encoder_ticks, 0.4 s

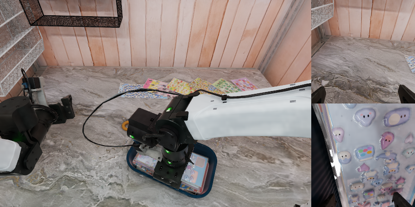R joints 60 103 69 -57 11 -3, 184 -53 51, 15 -12 -98, 88 -45 19, 70. L joints 1 88 17 61 -4 -4, 384 320 126, 98 8 -19, 9 -99 6, 91. Camera -48 25 534, 71 -5 -70, -3 -100 4
2729,3220,2833,1394,2176,2017,70,2054,3052,2238,2743,2007,2000,91

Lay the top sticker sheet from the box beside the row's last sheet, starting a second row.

2731,3220,2831,1399,2194,2018,62,2054,3052,2238,2743,2007,2000,91
